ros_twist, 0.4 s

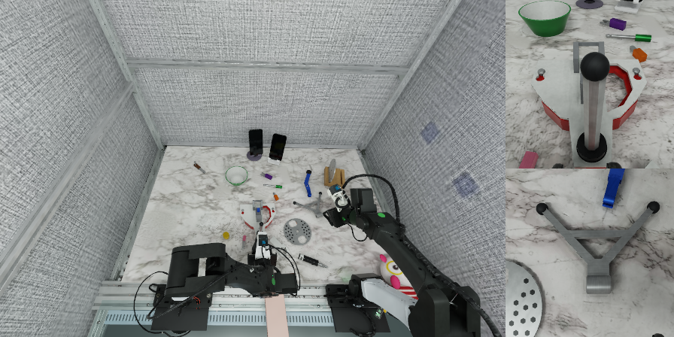R 279 -253 116, 53 21 -82, 37 -93 0, 52. L 173 34 85, 94 3 -33, 3 -100 0, 25. Camera -100 82 882, 62 -2 -79, 0 -100 2

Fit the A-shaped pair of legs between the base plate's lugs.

right_twist: {linear: {x: 0.000, y: 0.000, z: 0.000}, angular: {x: 0.00, y: 0.00, z: 0.00}}
right_gripper: {position: 0.052}
left_twist: {linear: {x: 0.001, y: -0.001, z: 0.002}, angular: {x: 0.00, y: -0.01, z: 0.00}}
left_gripper: {position: 0.026}
